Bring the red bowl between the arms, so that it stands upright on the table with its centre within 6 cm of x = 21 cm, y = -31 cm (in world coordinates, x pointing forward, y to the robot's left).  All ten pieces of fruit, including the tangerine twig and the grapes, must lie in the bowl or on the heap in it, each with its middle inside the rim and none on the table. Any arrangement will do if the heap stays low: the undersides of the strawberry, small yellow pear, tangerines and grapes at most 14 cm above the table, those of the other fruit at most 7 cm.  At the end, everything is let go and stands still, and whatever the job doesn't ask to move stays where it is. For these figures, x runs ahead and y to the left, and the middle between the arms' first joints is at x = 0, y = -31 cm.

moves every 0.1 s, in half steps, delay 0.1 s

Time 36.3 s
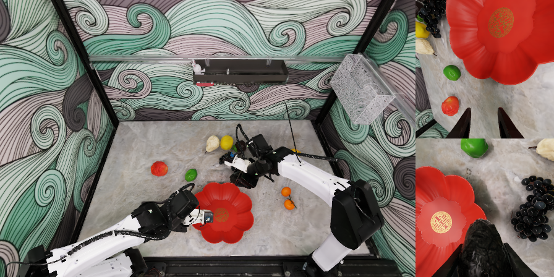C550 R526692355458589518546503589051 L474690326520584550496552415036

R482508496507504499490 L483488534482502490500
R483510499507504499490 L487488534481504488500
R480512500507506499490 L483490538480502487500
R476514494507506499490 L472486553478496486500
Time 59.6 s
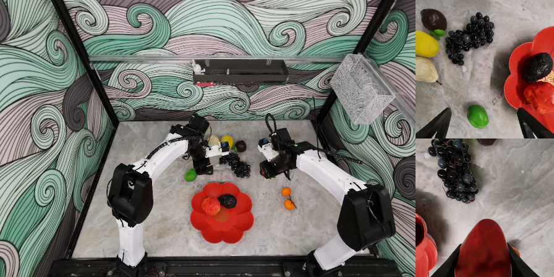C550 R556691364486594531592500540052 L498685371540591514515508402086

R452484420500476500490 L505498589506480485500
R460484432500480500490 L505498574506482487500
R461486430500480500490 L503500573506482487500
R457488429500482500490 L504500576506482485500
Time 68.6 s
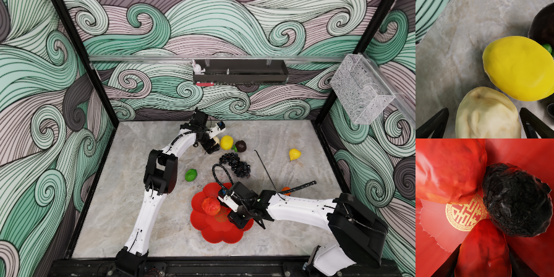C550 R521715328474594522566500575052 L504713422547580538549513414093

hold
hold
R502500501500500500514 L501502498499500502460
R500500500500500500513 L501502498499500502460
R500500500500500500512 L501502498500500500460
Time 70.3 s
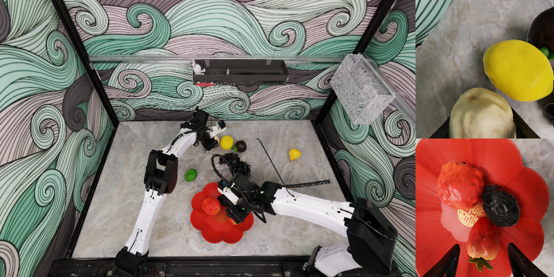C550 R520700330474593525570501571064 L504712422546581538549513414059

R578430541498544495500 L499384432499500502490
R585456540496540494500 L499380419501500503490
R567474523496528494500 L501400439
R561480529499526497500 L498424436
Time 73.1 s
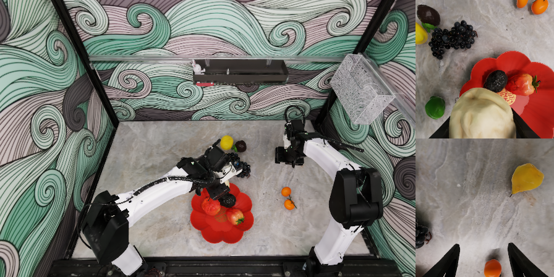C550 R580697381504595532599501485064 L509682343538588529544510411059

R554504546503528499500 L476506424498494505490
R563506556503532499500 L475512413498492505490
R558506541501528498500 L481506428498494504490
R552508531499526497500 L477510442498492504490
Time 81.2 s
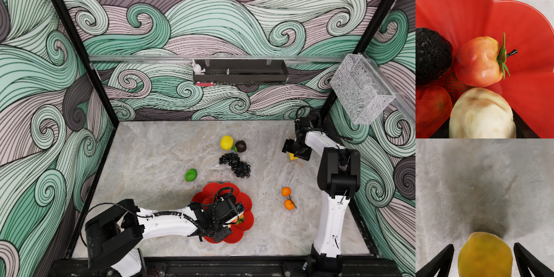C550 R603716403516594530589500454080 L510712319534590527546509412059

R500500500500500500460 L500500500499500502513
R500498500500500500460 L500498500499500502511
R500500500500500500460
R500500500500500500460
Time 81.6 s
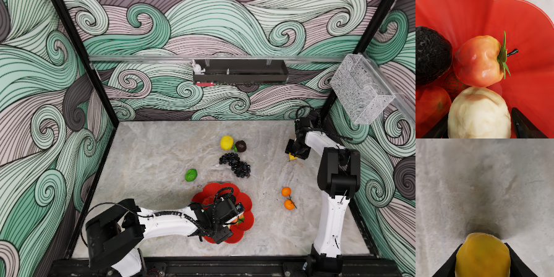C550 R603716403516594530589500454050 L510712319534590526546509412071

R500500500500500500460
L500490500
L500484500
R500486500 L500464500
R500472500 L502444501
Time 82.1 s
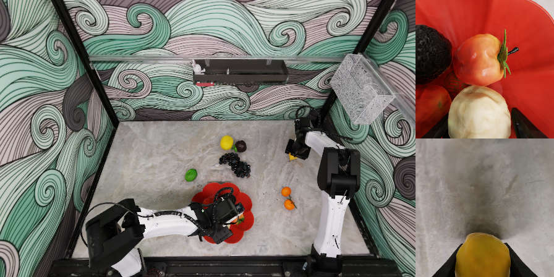C550 R603717403516594530589500454050 L509712318533591526546509412071

R493442495498490499490 L502426501501496498500
R486412492499480497490 L499412502500492496500
R467392481499466497490 L488412501499490497500
R448380469502456496490 L479416502497488501500
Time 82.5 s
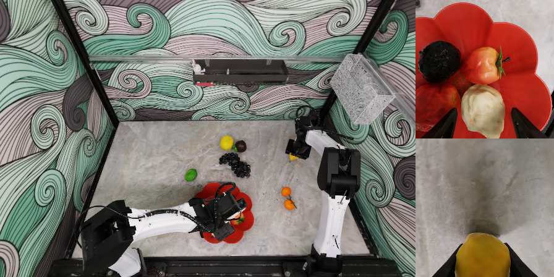C550 R603715401514595527591498459050 L511703319533590526547508412071

R433386458504450495490 L465428504495486502500
R420402449504448495490 L459434508495486502500
R429436453499458497490 L460450506497488503500
R431456452497458497490 L457456508497488501500
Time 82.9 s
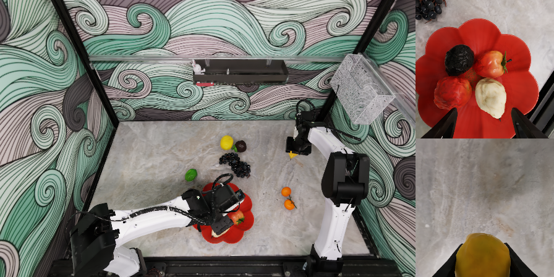C550 R595701396509595530598497479050 L507693321532591527551508414071

R433462449497458497490 L455458509496490500500
R443462451499464497490 L461460509496490498500
R435452454503462499490 L458460512499492497500
R430452456505458498490 L455464513499494497500
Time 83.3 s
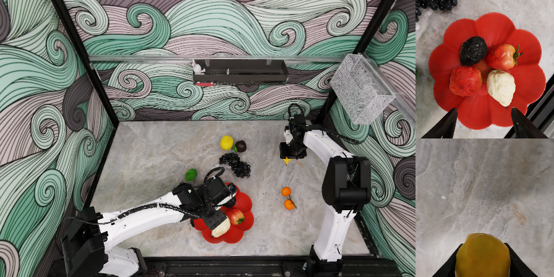C550 R586700389505596527600495499050 L501689324529592528556507418071

R440458458503464499490 L459470513499494497500
R434460456503462499490 L455476513499494497500
R431462452503460499490 L454482510
R441466455503466499490 L457486508499498497500
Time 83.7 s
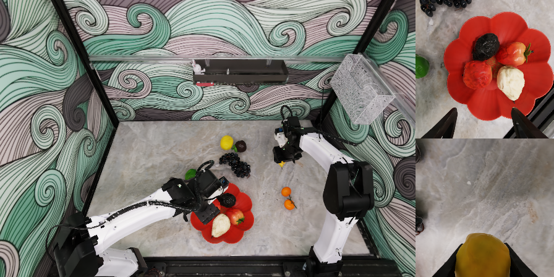C550 R576698382501596527598494517050 L494686327528592529561506421071

R434464451503462499490 L453494508498498499500
R432462451503460499490 L447504505497498501500
R442466453503464499490 L453506503497498503500
R436466448500462500490 L452506505497498501500
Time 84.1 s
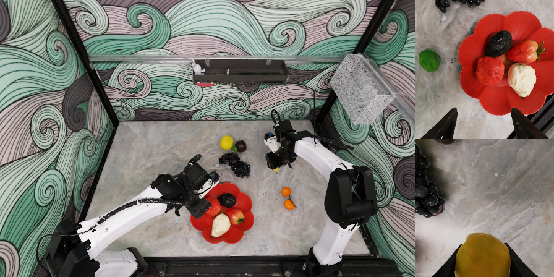C550 R567697376497597526593493536050 L487685331527591530564506423071

R435466445500460500490 L452504505496498500500
R446468450500466500490 L456506505
R439468445500462500490 L456506505496498498500
R436468441498460499490 L456508505496498498500
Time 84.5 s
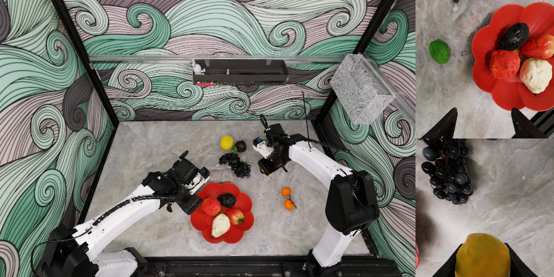C550 R557695369493597524585493553050 L480686335526592530567505426071

R444470447498466499490 L459506504
R438470442498464499490 L461506509498498499500
R439470440498462499490 L460508511498500499500
R449472447500466500490 L466508509
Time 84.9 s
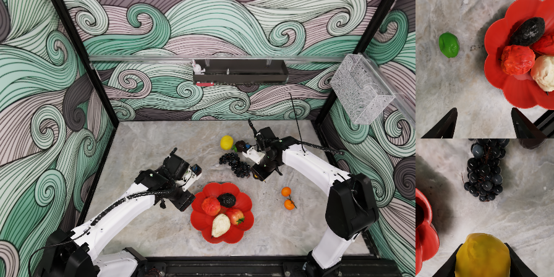C550 R547694363491597521573492568050 L473687338524592530570505429071

R442470442497464501490 L466510513498498499500
R440470439497462501490 L470512519498500499500
R449472447497466501490 L475514517496498498500
R442468444499462502490 L480518526496498498500
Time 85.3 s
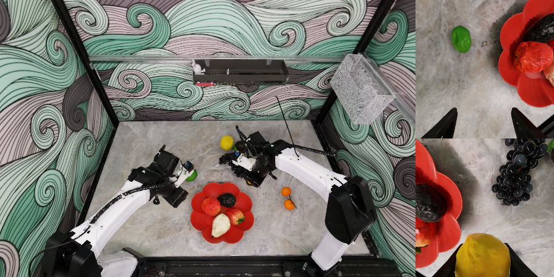C550 R538693355489598517559493580050 L466688342522593530573505431071

R437464444499462502490 L485518535499498497500
R445462452501466503490 L489512535
R437462450501464503490 L496510544502498496500
R436464448499462502490 L504506552502498495500
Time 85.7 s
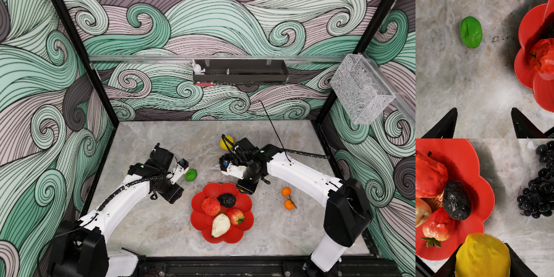C550 R529693348487598513543494590050 L462693346520594527575503434071

R444468454499466502490 L509502550505498493500
R439474449497464501490 L515500555507496494500
R439484445494462499490 L523498558507496494500
R447488453495466498490 L522496553505496493500
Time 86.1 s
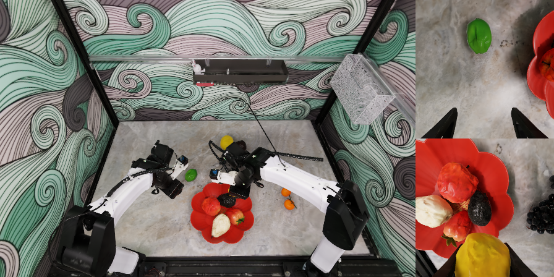C550 R520690341485598511526494596050 L462696352520595526576502435071

R440488448495464498490 L529498554504494495500
R439488445495462498490 L532500551504490495500
R447486453494466499490 L532498547504490495500
R444492447494464499490 L535500546504490495500
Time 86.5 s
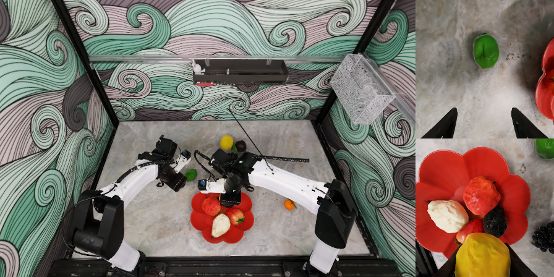C550 R510691334485599506507495600050 L464698360520594526578501437071

R446494448494464499490 L538500543503490497500
R450494450495466498490 L539498541503490497500
R455496454495470498490 L536498538503490497500
R463494460494474499490 L530496531503492497500
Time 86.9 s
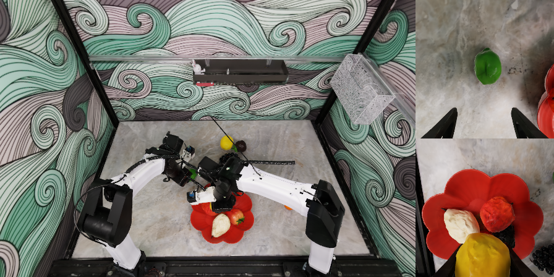C550 R501692328486599502490496599050 L468700366520594526580500440071

R471494466494478499490 L527496527503492497500
R476492470496482500490 L525496522503494499500
R479492473496484500490 L522496519503494499500
R481490474496486500490 L519494517503494499500
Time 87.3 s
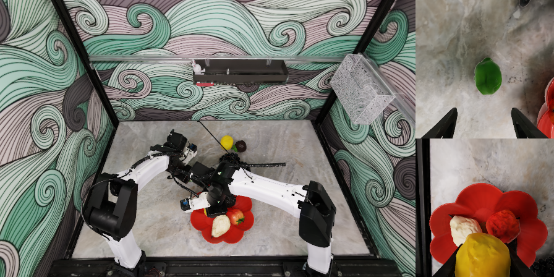C550 R497694325486599500480497598050 L471701369519594527581500442071

R482490477496488500490 L517494516503494499500
R484490476496488500490 L520494515
R484490476496488498490 L520494515
R486490477496490498490 L519494512
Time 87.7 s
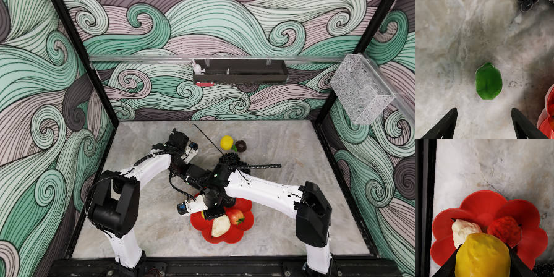C550 R494694323486599499474498597050 L472701371519594527582500443071

R491488481496492500490 L516494509
R496488485496494500490 L513492506
R499486487 L513492506
R499486487 L513492506
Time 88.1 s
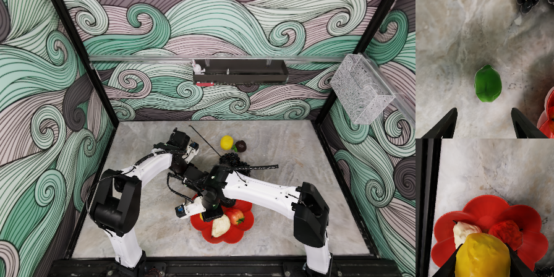C550 R493695322487599498471498596050 L473701371519594527582500443071

R499486487 L513492506
R499486488 L513492506
R499486487 L513492506
R499488488 L510494507
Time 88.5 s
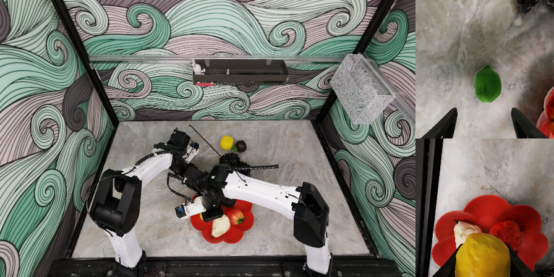C550 R493694322487599498471499596050 L473701371519594527582500443071

R498490490 L505498504
R498490490
R498490490
R498490490
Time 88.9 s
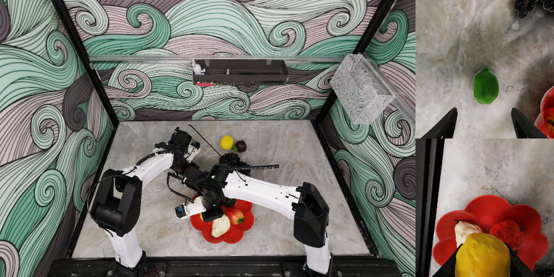C550 R493694322487599497471499596050 L474700372519594528583500444071

R498492490
R498492490
R498492490
R498492490
R498492490
R499492493
R498492495
R499494497
hold
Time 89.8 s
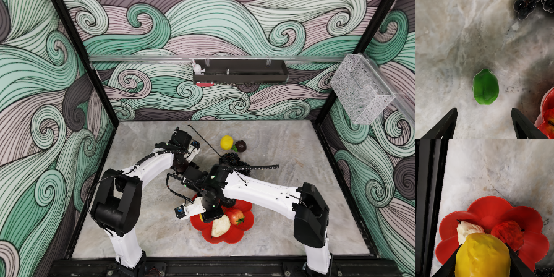C550 R493693321487599496470500595050 L475700372519594528583500444071

hold
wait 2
R498504499499498502490 L500506500500500500507
R498510499498494504490 L502510501500500500507
R496524498495486511490 L505528504
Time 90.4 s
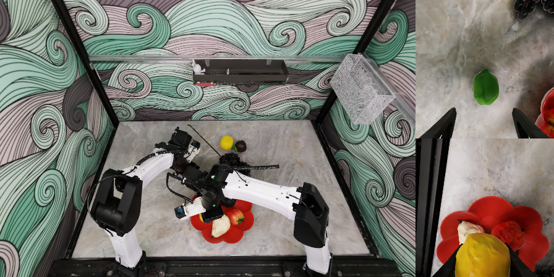C550 R493693320487599496470500595050 L475701372519594528583500444075

R495538496493478516490 L506542507
R493550495490470522490 L506558507
R489544500492468527490 L507564505
R486524507495474526490 L504548502
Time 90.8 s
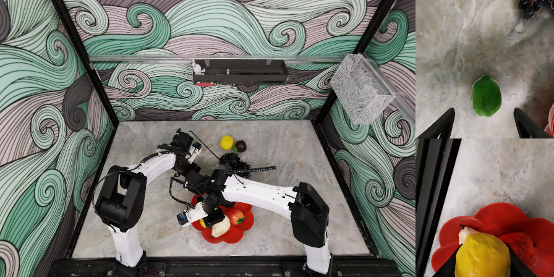C550 R493700318484598488459504591050 L476706374520594528583500444077

R484520506498480525490 L505536502
R483518504499484522490 L503526503
R488524501499486517490 L504528502
R492522503499488513490 L502530496
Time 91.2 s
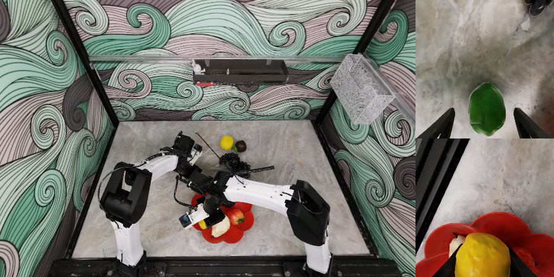C550 R491705318476596484450502587050 L477711376520594529583500444077

R494518504498492510490 L499526493
R498522504497496507490 L499522493
R504528502 L499520493
R506534501 L497520492
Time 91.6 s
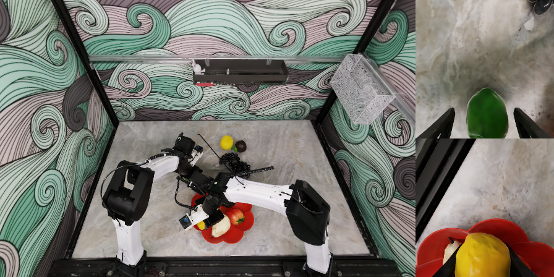C550 R489706318472594483446499584050 L477713376520593529583500444077

R505534502 L498522490
R505526504 L496518489
R505520502 L496516489
R508516501 L497514488
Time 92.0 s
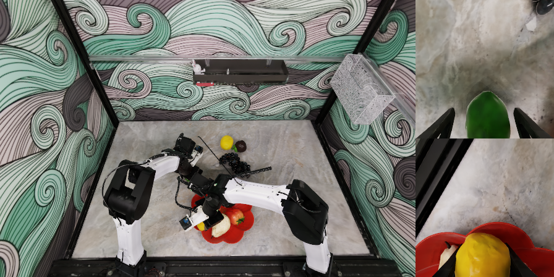C550 R489708318471594482446499584050 L478715377520593530583500444077

R508516501 L497514488
R508516501 L495514487
R508516501 L495514487
R509516500 L495514487
R509516500 L495514487
R509516500 L495514487
R509516500 L495514487
R509516500 L495514487
R509514500 L495514487
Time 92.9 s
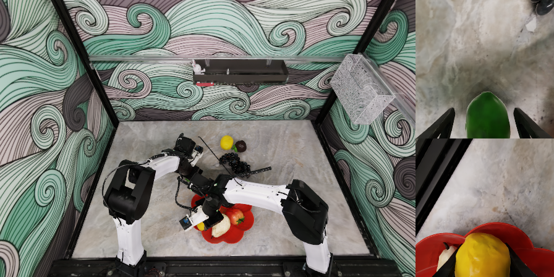C550 R489709318471594482446499584050 L478715377520593530583500444077

R507510499 L496512489
R504506500 L497506492
R503504499 L499502497
hold
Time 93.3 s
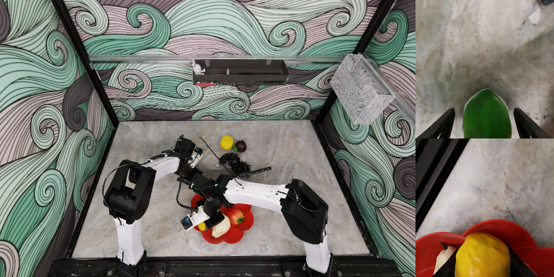C550 R490710318471594482446500584050 L477716376519594528583500444077

hold
hold
R501502498501500498514 L501500498500500500460
R501500498501500498513 L501500498500500500460
R501500498501500498512 L501500498500500500460
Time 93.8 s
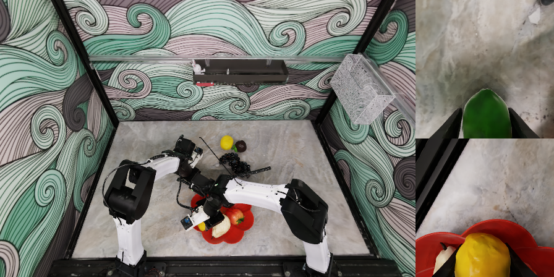C550 R490710318471594481446500584056 L477716376519594528583500444050

L500500500500500500460
L500500500500500500460
L500500500500500500460
R500484500
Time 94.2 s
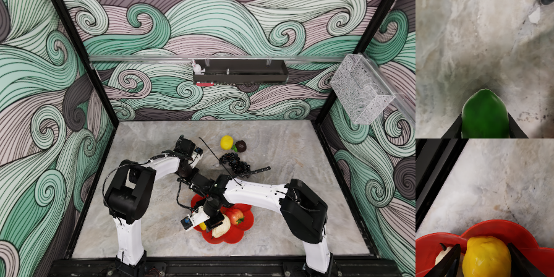C550 R490711318472594481446501584062 L477716375519594528583500444042

R500470500
R503442508
R504414515
R503406519505500504500
R519410537504502506500
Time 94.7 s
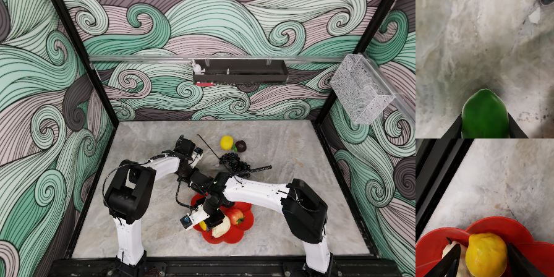C550 R490706318473594480446502584062 L477716375519594528583500444042

R535414550504504506500
R543414562505504509500
R544418569506506511500
R542424569506506516500
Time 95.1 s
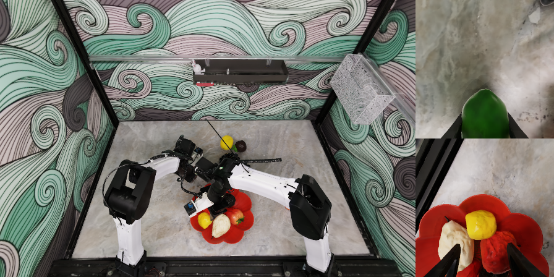C550 R495699327472594481449502586062 L477716375519594528583500444042

R542430569507508518500
R526442544506504516500
R525444548508504517500
R526444555509506519500
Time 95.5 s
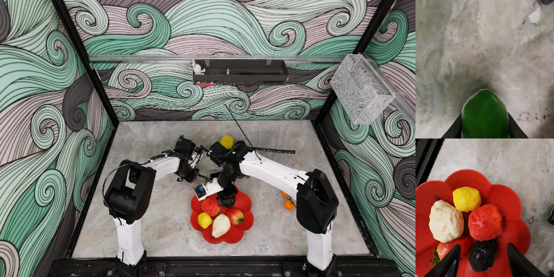C550 R502694338468593483455500589062 L477716375519594528583500444042

R530442570510508522500
R525446557510508517500
R524446559512508518500 L500490500
R524450559512506518500 L498482499
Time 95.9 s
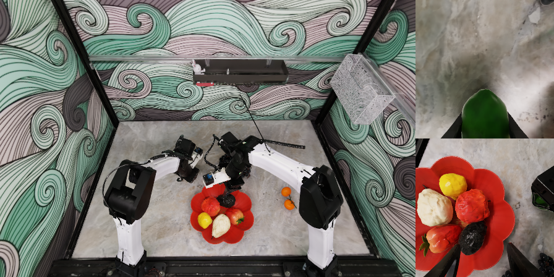C550 R508692347462591487461497592062 L477716375519594528583500444042

R530450570511508520500 L498474499
R522454560510506517500 L500474500
R525460561509508515500 L503448499500502500490
R526468560507506514500 L504424500501506503490
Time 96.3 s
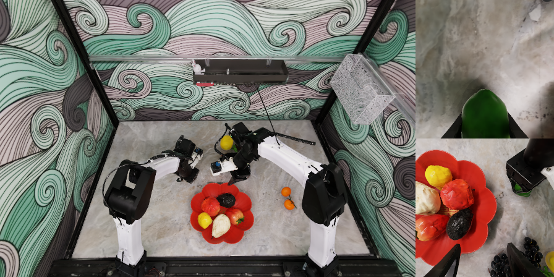C550 R513687357455589493466491594062 L477716375519594527583500444042

R533472569504508515500 L506400501501510503490
R526478555503506512500 L505410502504508500490
R529478559503508512500 L513404490504514502490
R529478559503508512500 L520406474498518504490
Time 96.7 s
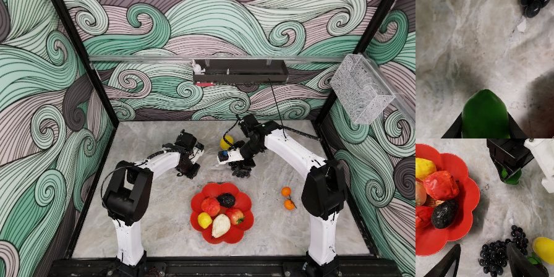C550 R519685367450587497472488595062 L478708375518595526582500442042

R532474571504510515500 L532396468498522505490
R527478553503506512500 L522412475501518503490
R531482555503508512500 L529420465500516504490
R530486557503508514500 L534432452498518505490
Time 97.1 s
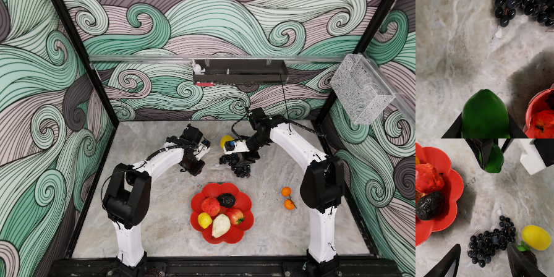C550 R524684376446584501478485596062 L483699373518596523577501436042

R535486570504510515500 L552428446498520505490
R527488553503508512500 L539438460499516502490
R531494555503508512500 L537446460499512502490
R528496556504508515500 L540454454498512504490
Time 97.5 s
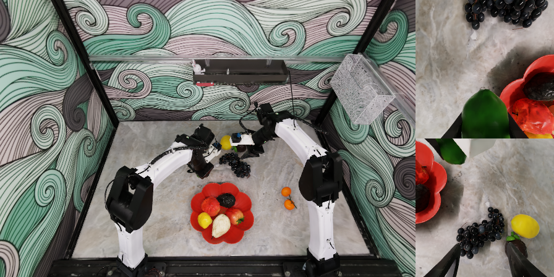C550 R530685386442581505485484597062 L492693366518597519569501428042

R534500572506510516500 L554452447498514505490
R527498553505508513500 L544458458499512502490
R528506556505508513500 L544468460497510503490
R524510559507508514500 L541482457493510506490
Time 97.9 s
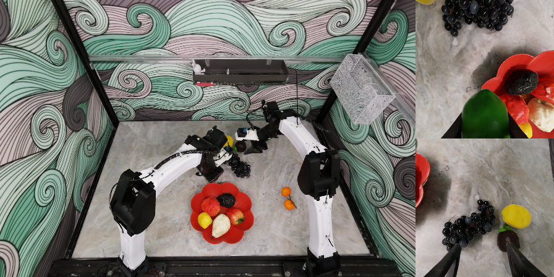C550 R536688394438578507491484598062 L501689358518597517563502422042

R529516574510510517500 L552482451493512506490
R523510558508508512500 L542484459496510505490
R524514554508510512500 L543488456495510507490
R519514552510510513500 L545492457495510507490
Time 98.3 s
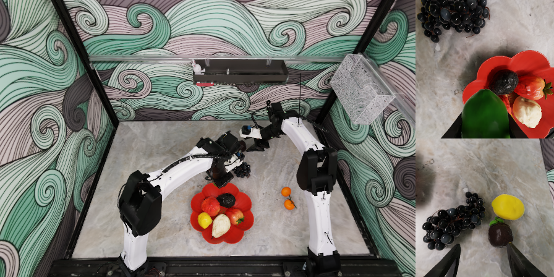C550 R540694402435575511497483598062 L509688351517598514557502418042

R519520556511510516500 L555494454493512506490
R515516546508510512500 L541494461496510505490
R514514537504508511500 L533496464496508505490
R508502527505508509500 L525496472496506505490
